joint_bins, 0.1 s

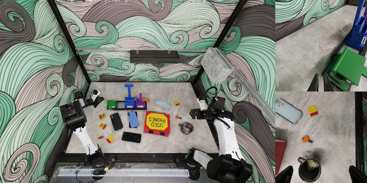R joints -20 64 58 -54 -11 -21, 266 -367 190, 52 2 -85, 6 -100 1, 93. L joints 27 119 73 -17 65 60, 451 361 95, 58 -72 -38, -78 -63 0, 11. Camera -120 60 894, 64 0 -77, 0 -100 1

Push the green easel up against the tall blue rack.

128 128 128 128 128 128 255 129 131 123 134 129 131 27
